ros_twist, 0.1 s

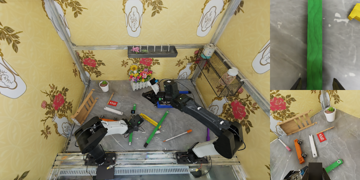R 318 -1 301, 41 83 -39, 80 -52 -28, 18. L 234 91 25, 50 -5 -87, -12 -99 -1, 45. Camera -140 64 889, 65 0 -76, -1 -100 -1

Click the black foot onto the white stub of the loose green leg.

right_twist: {linear: {x: 0.000, y: 0.000, z: 0.000}, angular: {x: 0.00, y: 0.00, z: 0.00}}
right_gripper: {position: 0.000}
left_twist: {linear: {x: -0.004, y: 0.003, z: 0.000}, angular: {x: 0.00, y: 0.00, z: 0.00}}
left_gripper: {position: 0.046}
